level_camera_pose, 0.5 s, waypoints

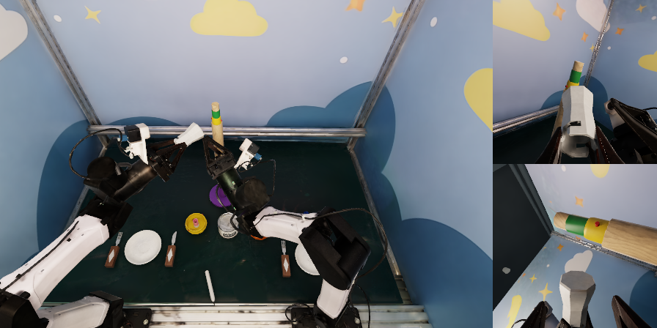R -93 503 485, -53 -50 69, -14 85 51, 65. L -167 493 470, 71 -17 68, 63 -26 -73, 34. Camera 885, 2 77 64, 100 -2 0
R477626371447450569486585551065 L458623368571483568563474427034

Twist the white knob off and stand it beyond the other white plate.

R479620369450444566482582555066 L451642364572525565569469435023
